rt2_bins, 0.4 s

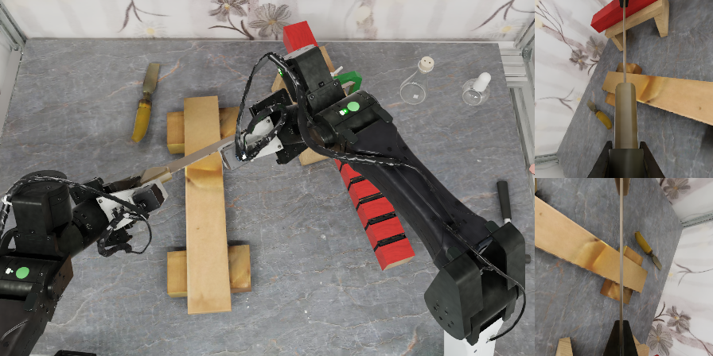R 401 39 217, 25 65 -72, 69 40 60, 2. L 301 216 212, 71 -43 -56, -71 -40 -59, 25. Camera -1 -1 958, 40 1 -92, 1 -100 -1

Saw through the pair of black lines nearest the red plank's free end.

0 129 128 128 128 128 128 255 128 128 128 128 128 128 255
